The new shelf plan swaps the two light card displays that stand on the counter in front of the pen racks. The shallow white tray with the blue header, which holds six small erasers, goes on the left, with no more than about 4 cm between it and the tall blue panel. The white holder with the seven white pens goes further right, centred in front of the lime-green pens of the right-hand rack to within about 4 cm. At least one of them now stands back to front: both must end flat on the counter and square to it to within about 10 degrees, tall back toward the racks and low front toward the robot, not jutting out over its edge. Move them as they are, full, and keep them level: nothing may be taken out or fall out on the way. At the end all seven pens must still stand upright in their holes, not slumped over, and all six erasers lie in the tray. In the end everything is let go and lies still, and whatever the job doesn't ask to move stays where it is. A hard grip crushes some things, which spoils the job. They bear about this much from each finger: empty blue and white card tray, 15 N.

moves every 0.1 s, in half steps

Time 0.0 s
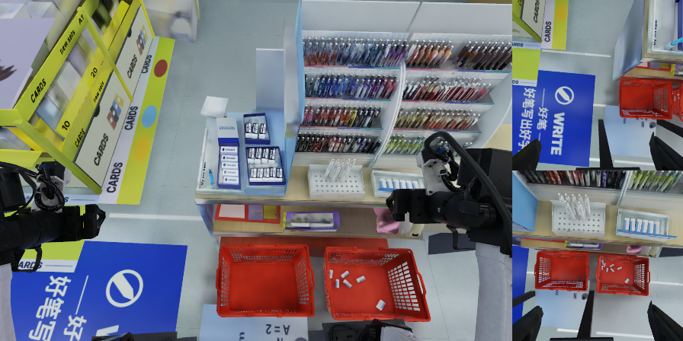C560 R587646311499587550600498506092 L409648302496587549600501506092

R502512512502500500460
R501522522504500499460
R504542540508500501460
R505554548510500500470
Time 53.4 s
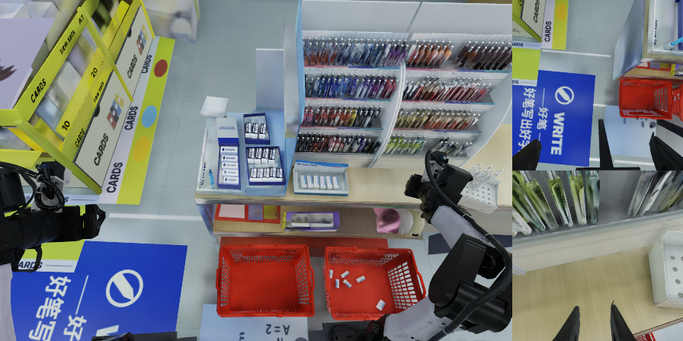C560 R631701355523565573596495473025 L409648302496587549600501506092

R551490516504498499500
R570488519504500499500
R549492515
R545492515504500499500
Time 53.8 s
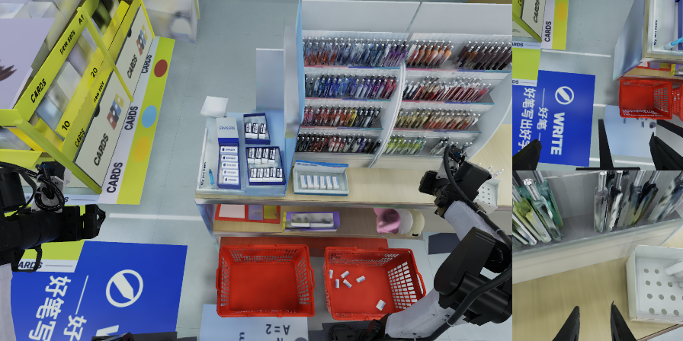C560 R643699357526563573595495471025 L409648302496587549600501506092

R543492518
R551492516504500499500
R547492513
R526494510
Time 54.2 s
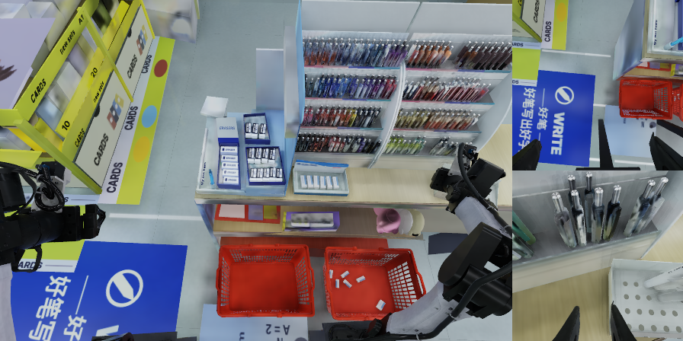C560 R652698359528562573595494469025 L409648302496587549600501506092

R518496511502498502500
R516496510
R516498510
R515500508502498502500
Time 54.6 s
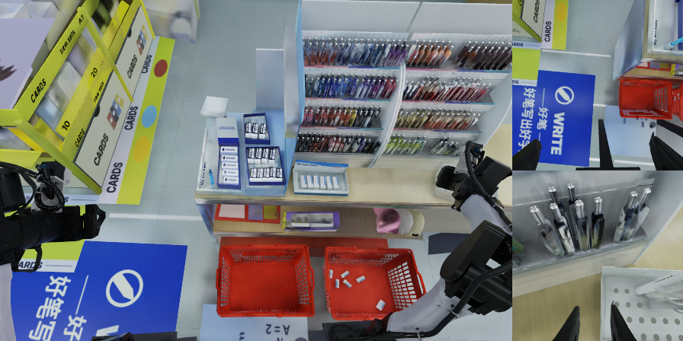C560 R656697360529562573595494468025 L409648302496587549600501506092

R511500508
R511500506502498500500
R511498506
R511498506
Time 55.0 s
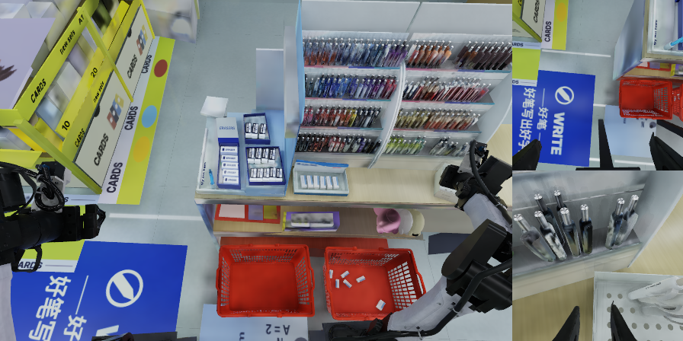C560 R658697360529561574594494467025 L409648302496587549600501506092

R505500505
R499502504
R495504505
R493502505
R494502503
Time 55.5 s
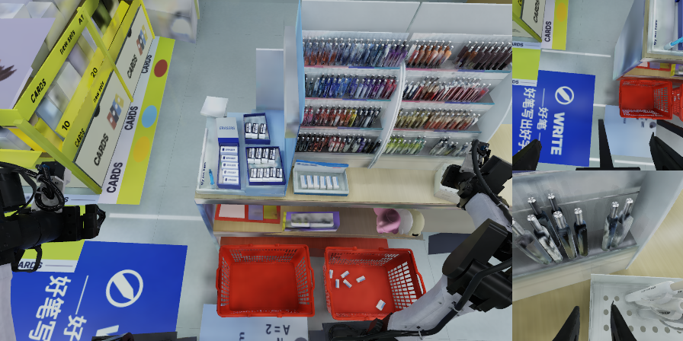C560 R659696361529561574594494468025 L409648302496587549600501506092

R494502503
R494502503
R496502503
hold
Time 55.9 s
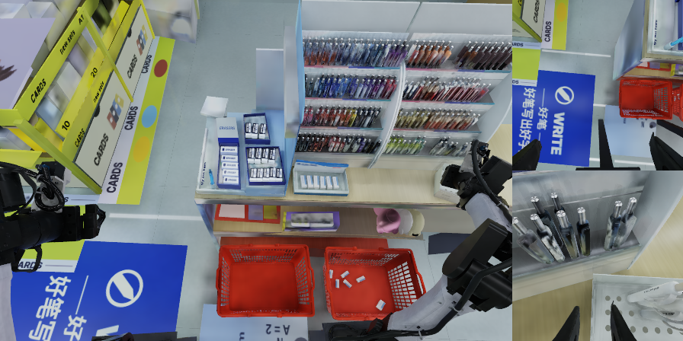C560 R659697361528561574595495468025 L409648302496587549600501506092

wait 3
R493512509
R488526516500502500500
R495538517
R498546514
R501536508
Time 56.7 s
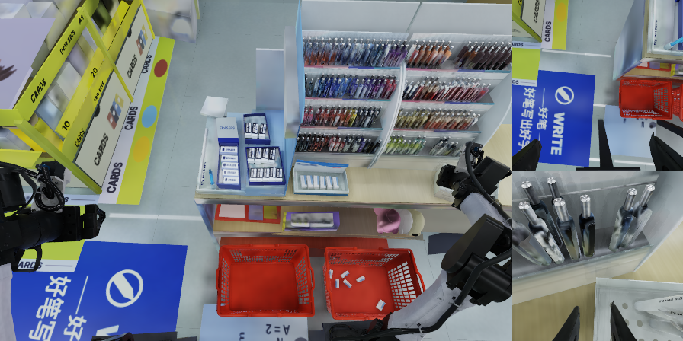C560 R659702364527561575595494469025 L409648302496587549600501506092

R505532505
R505524507
R505520507
R505518507
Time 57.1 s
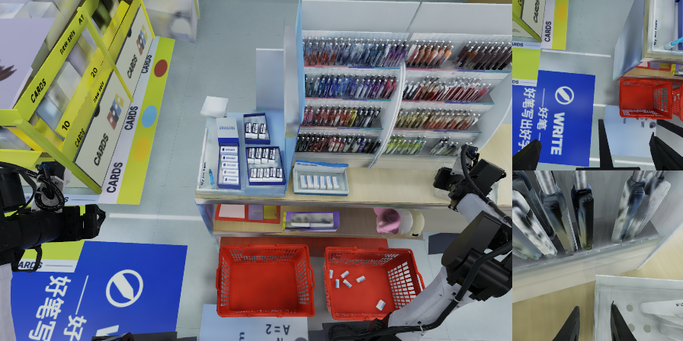C560 R659706364527561574595495470025 L409648302496587549600501506092

R505514507
R507512509
R507508509
R508506511
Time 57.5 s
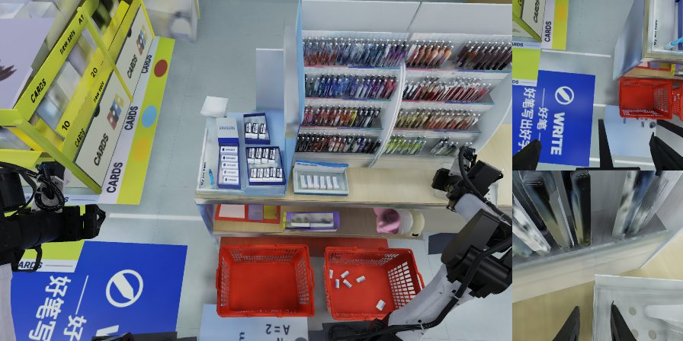C560 R660709365527562574595495470025 L409648302496587549600501506092

R508508511
R507504509
R503502506
R503498504
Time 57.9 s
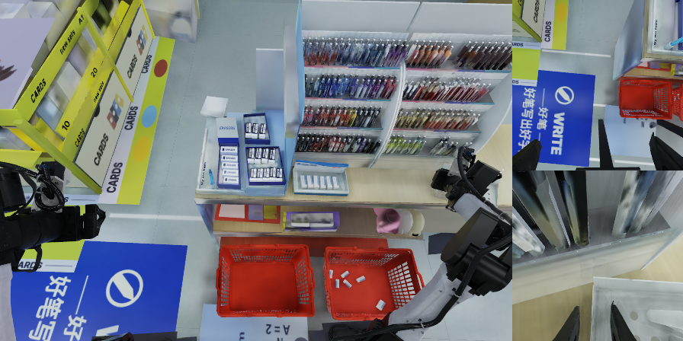C560 R661710366527562574595495470025 L409648302496587549600501506092

R503496504
R503496504
R503496504
R501498504
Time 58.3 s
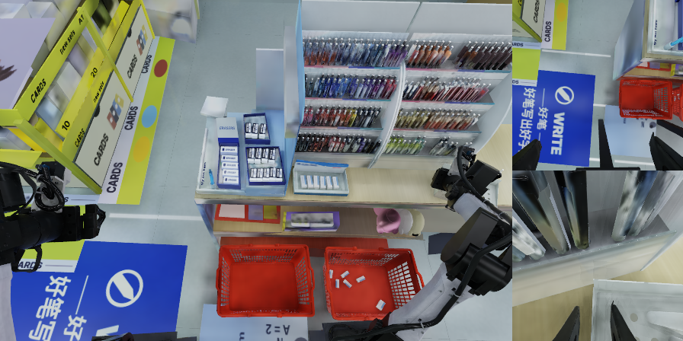C560 R661710366528561574595495469025 L409648302496587549600501506092

R502498502
hold
hold
hold
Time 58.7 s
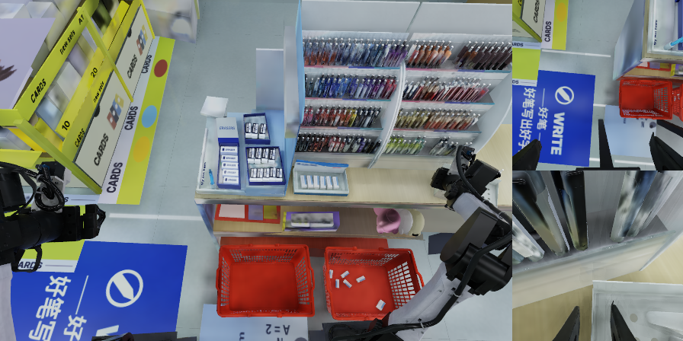C560 R661710366529561574594495468025 L409648302496587549600501506092

R500498500500500500480
R500500500500500500480
R500498500500500500493
hold
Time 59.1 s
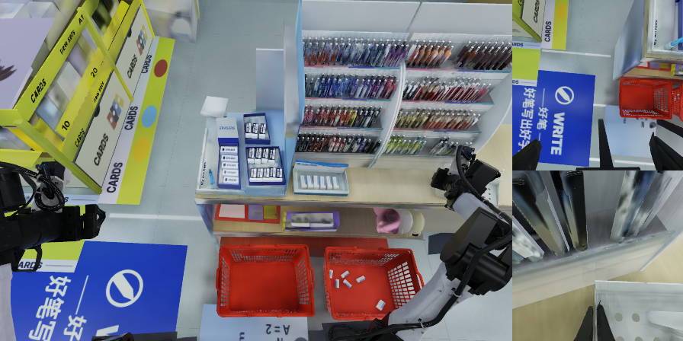C560 R661710366529561574594495467002 L409648302496587549600501506092

hold
hold
R500498500500500500496
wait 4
R500496500
R500492500502500500499
R500486500
R500482500504500497499
R500476500
R500470500
R500466500506500497499
R500460500506500497499
R500460500506500497499
R502460500506500497499
R502460500506500497499
R502462500505500495499
R502462500505500495499
R502462500505500495499
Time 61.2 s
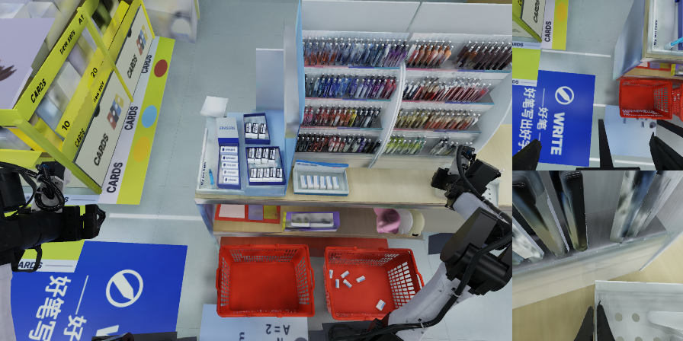C560 R661710366529561574594495467002 L409648302496587549600501506092

R502462500506500497499
R502466502505500495499
R502476502
R500490500
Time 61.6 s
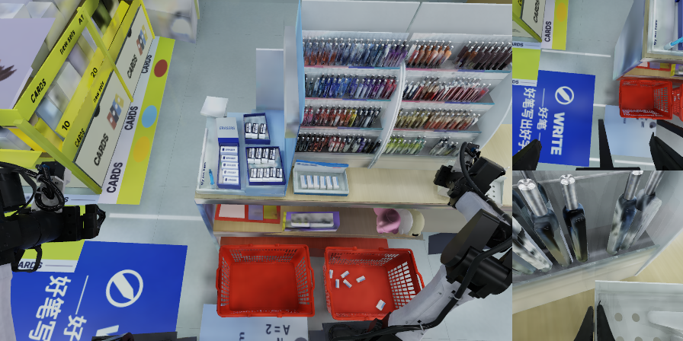C560 R661705366530559575594495467002 L409648302496587549600501506092

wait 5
R500504498
hold
hold
R500504498
R500504498
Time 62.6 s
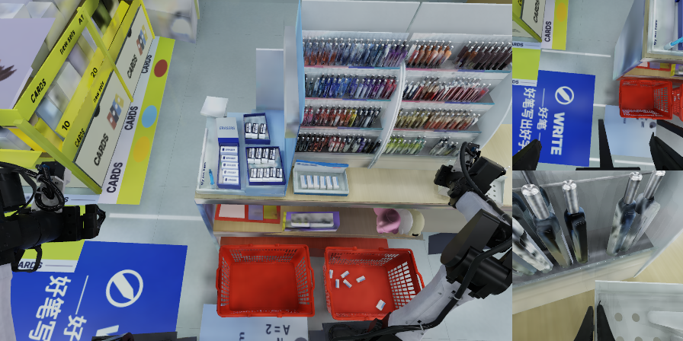C560 R661705367530559575594494467002 L409648302496587549600501506092

R493504495498498500499
R487504494498496502499
R478500487498492502499
R472496486498488502499
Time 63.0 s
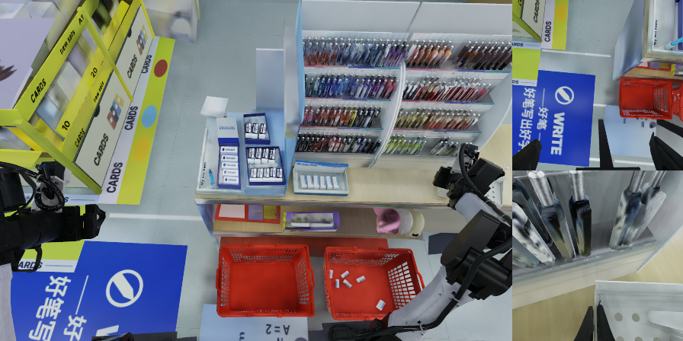C560 R660705365529560575595494468002 L409648302496587549600501506092

R461492484500484502499
R453492485500480502499
R447496484498480502499
R443496487498480502499
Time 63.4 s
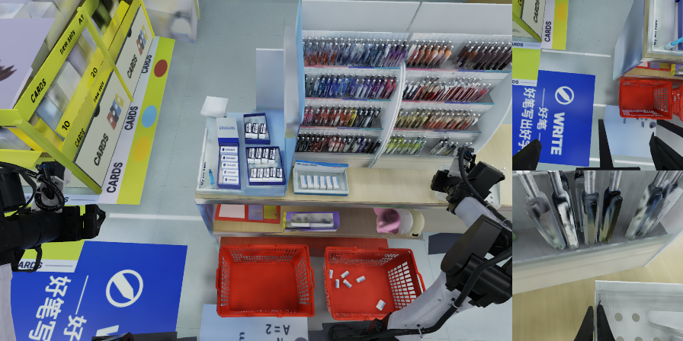C560 R655704362525560576596493474002 L409648302496587549600501506092

R440496489499480504499
R436498494499478504499
R435502496499480504499
R434506494499482504499
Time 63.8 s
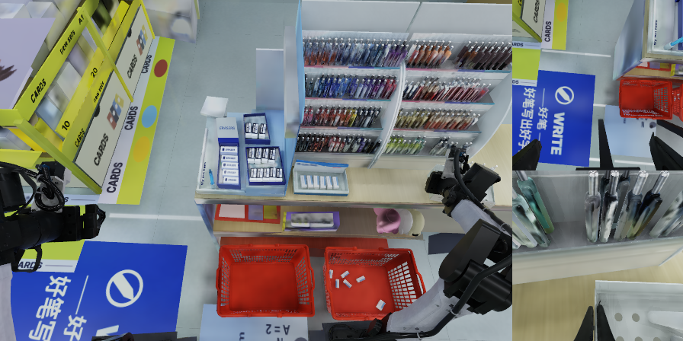C560 R648702360519560578598493482002 L409648302496587549600501506092

R433508496499484504499
R435504500499484504499
R438502502501486504499
R440502503501488504499
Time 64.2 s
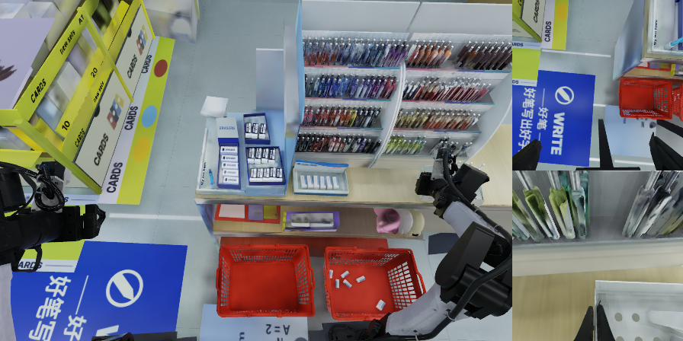C560 R637702360513561578599493489002 L409648302496587549600501506092

R439504501501488504499
R440506503499490504499
R440506503499492504499
R442506503501494504499
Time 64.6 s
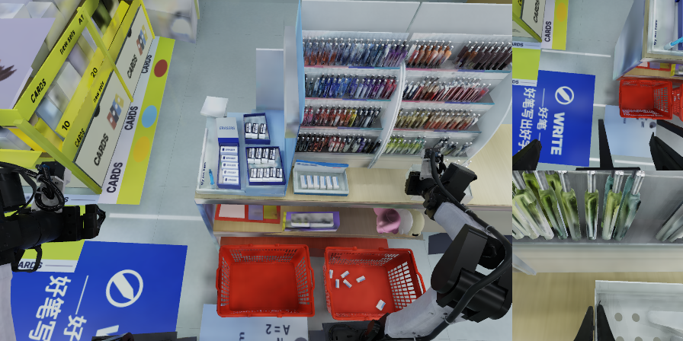C560 R628702360508560579600493495002 L409648302496587549600501506092

R446508502499496504499
R449510500497498505499
R452510502
R452508502499500504499
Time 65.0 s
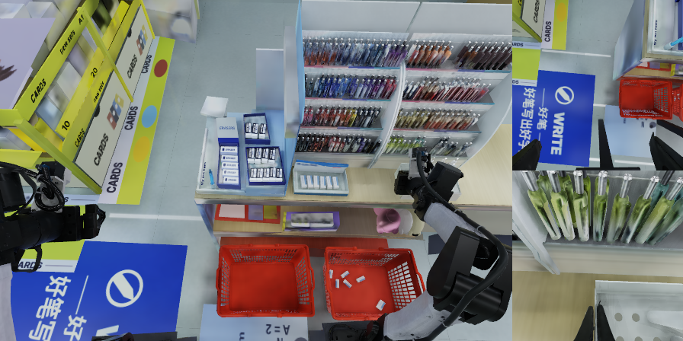C560 R619702361505560580600493499002 L409648302496587549600501506092

R452508502
R452510502497502505499
R452512502497502505499
R452512502497502505499
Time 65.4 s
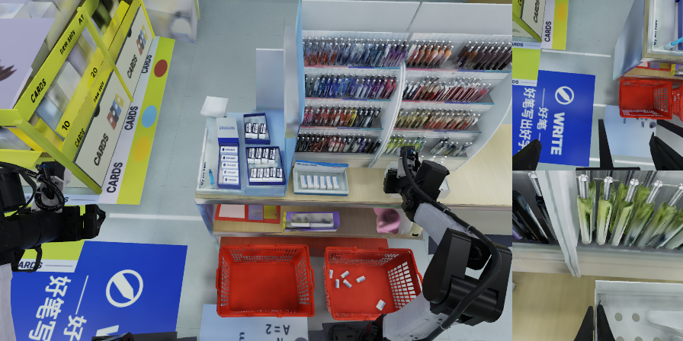C560 R612702362503560580600493501002 L409648302496587549600501506092

R454514501497504505499
R454514505497504505499
R459516508499504504499
R465518510497506505499
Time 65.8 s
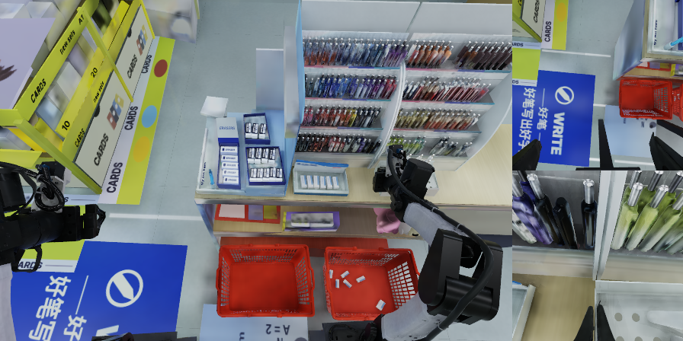C560 R604702363502559580600493503002 L409648302496587549600501506092

R476528512497506505499
R484534515495508507499
R494538511493508505499
R497550509491506505499
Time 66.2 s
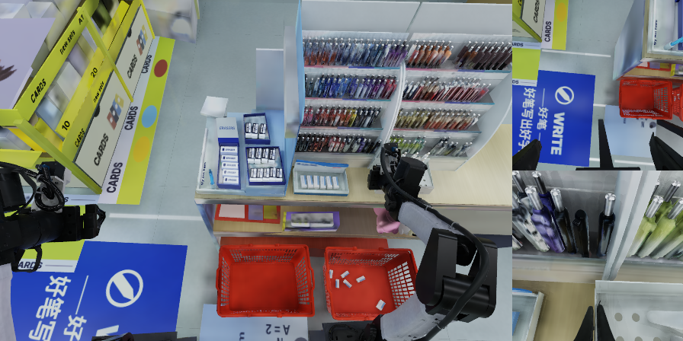C560 R600702365503558581600493501002 L409648302496587549600501506092

R500552510493506505499
R498552510493504505499
R495550507491504505499
R497552505491504505499
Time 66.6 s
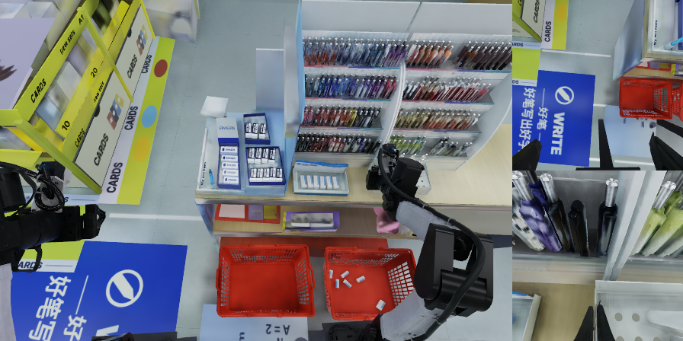C560 R600704366503558581600494501002 L409648302496587549600501506092

R497552505493504505499
R498556502490504504499
R498556498488502504499
R497552496488502504499
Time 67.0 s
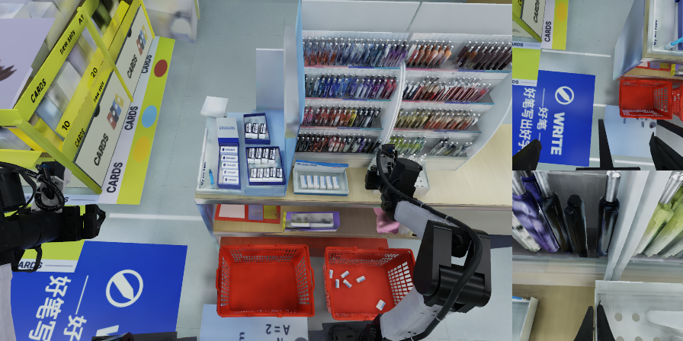C560 R600705367503557582600494500002 L409648302496587549600501506092

R497546496490502504499
R497544496490502504499
R497544496490502504499
R495546495488502504499
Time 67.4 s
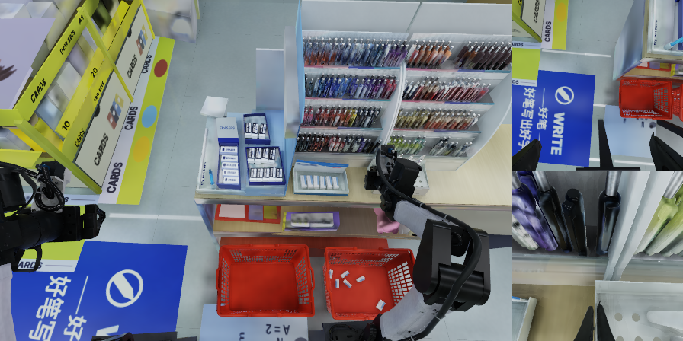C560 R600707367503558581600494500002 L409648302496587549600501506092

R495538497490502504499
R498522498494502503499
R500508498
R500506498
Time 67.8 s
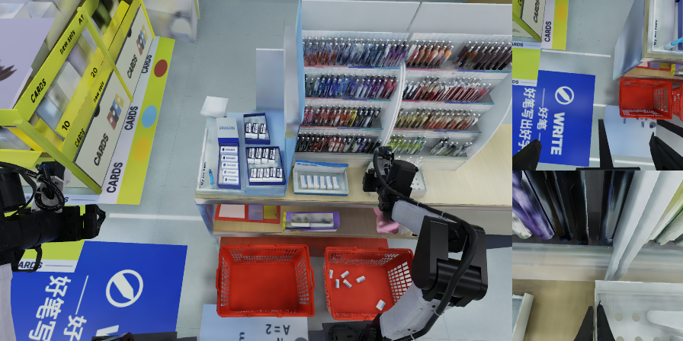C560 R600710367503560580600494500002 L409648302496587549600501506092

R500506498
R500506498
R500506500
R500506500
R500506500
R500506500
R500506500
R500506498
R500504498
R500506498
R500498498500500502499
R500492500502500502499
R500492500502500500524
R500492500502500502524
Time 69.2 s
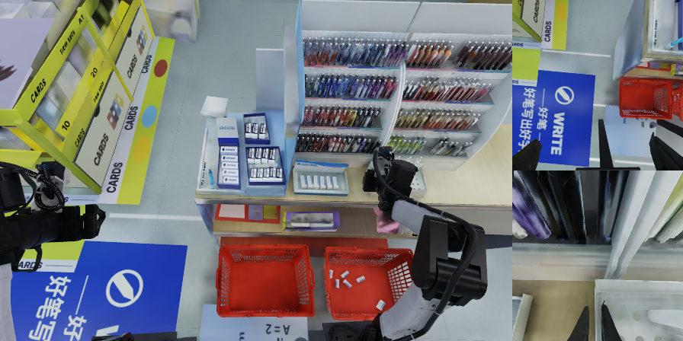C560 R600711367504561579600496499016 L409648302496587549600501506092

R500490500504500499515
R500484502
R500484502505498495500
R500484502505498495500
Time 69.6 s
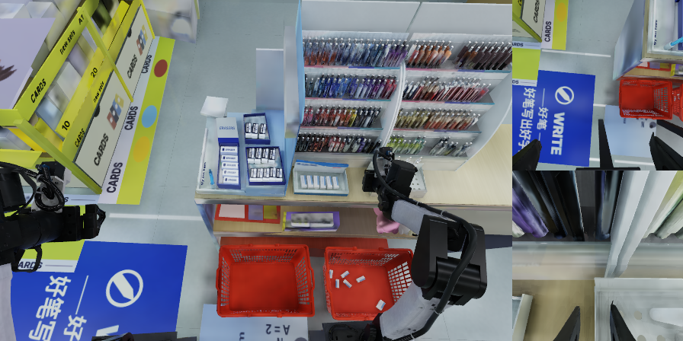C560 R600711367504561579600497498024 L409648302496587549600501506092

R498470502507496495500
R496456501509498495500
R494442501513498494500
R492430501515498494500
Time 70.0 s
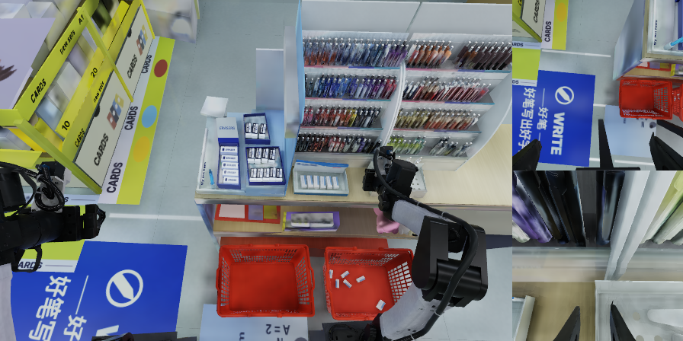C560 R600710367504560580600497498024 L409648302496587549600501506092

R490422498517498493500
R491422491517498493500
R487424466515498494500
R485426444515498494500
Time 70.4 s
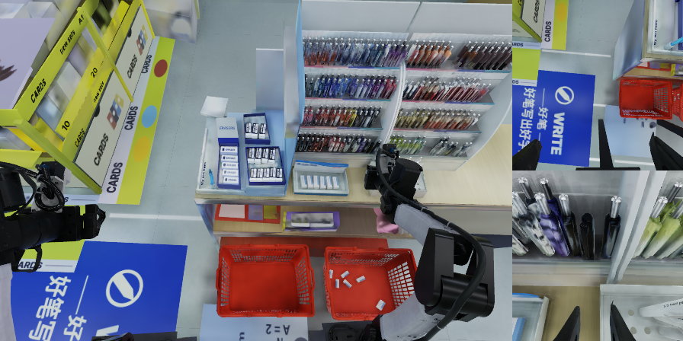C560 R598700364504555584600495499024 L409648302496587549600501506092

R485430428512500496509
R486436423510500496509
R489448429506500499500
R492460426502500500516
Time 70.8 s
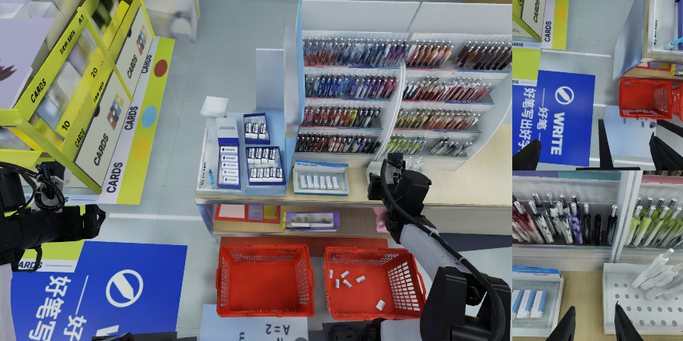C560 R596692352504552585600495498036 L409648302496587549600501506092

R495468430498500502516
R496470434498500502508
R500470445503498504500
R501476453503498504512
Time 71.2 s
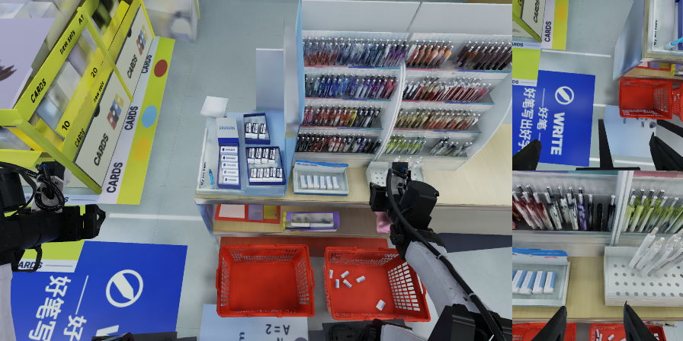C560 R595689343504554584600495498048 L409648302496587549600501506092

R500482460501498504511
R497486466501498504505
R498486472
R498488476
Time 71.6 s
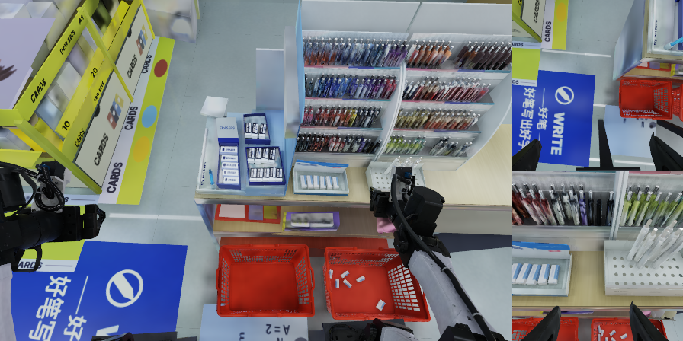C560 R595687338503555584600497498059 L409648302496587549600501506092

R498490476501498504500
R498490476
R498488476
R499490480
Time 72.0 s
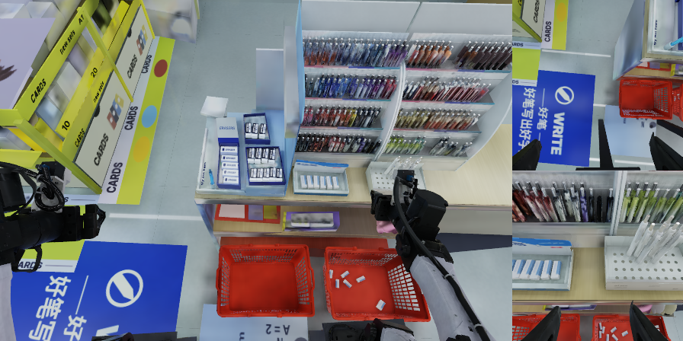C560 R595686335503555583600498498059 L409648302496587549600501506092

R500492486
R498494490
R498496490
R499496492
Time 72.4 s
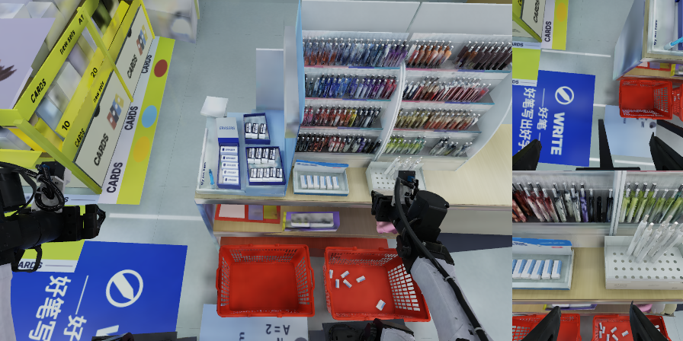C560 R595686335503555583600498498059 L409648302496587549600501506092

R499496492
R499496494
R499498496
hold
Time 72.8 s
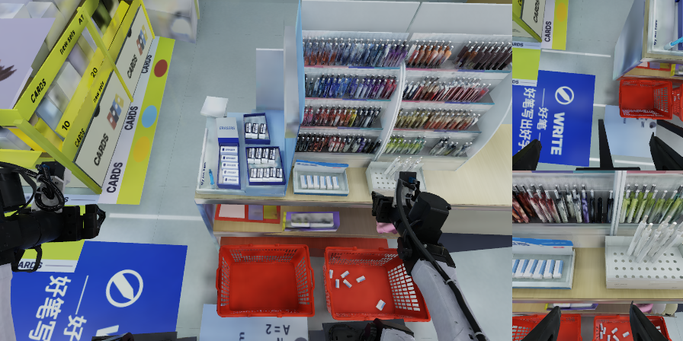C560 R594685334502554584600499499059 L409648302496587549600501506092

hold
hold
hold
hold
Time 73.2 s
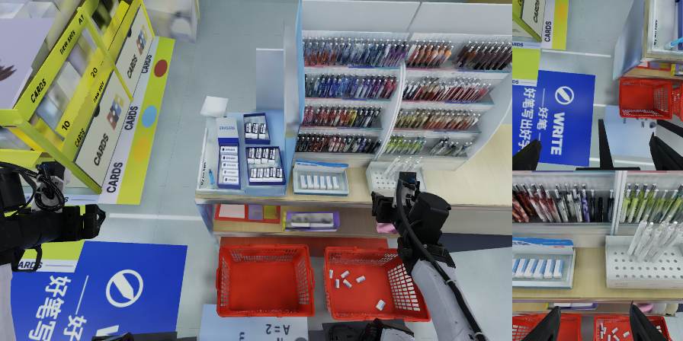C560 R594685334502554584600499499059 L409648302496587549600501506092

hold
hold
hold
hold
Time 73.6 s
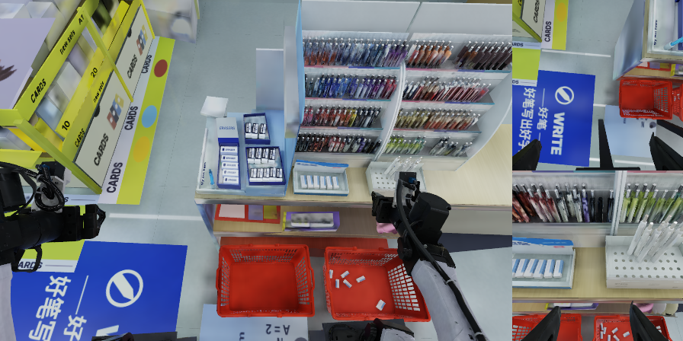C560 R594685334502554584600499499059 L409648302496587549600501506092

hold
hold
hold
hold
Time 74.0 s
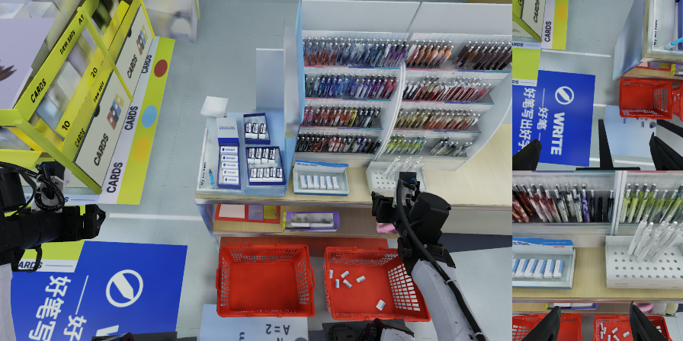C560 R594685334502554584600499499059 L409648302496587549600501506092

done
